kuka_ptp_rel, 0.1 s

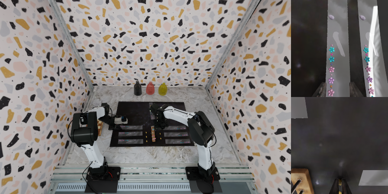R joints 40 118 84 -57 0 36, 291 -61 20, 0 0 -100, 6 -100 0, 6. L joints 6 107 60 -47 34 95, 301 236 25, 0 -57 -82, -100 -2 2, 31. Camera -122 60 878, 65 -1 -76, 0 -100 1

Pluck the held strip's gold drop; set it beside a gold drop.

R: GRIP(1.8)
L: PTP_REL {A1 0.09, A2 -0.12, A3 0.06, A4 0.33, A5 0.13, A6 -0.15}
L: GRIP(19.5)
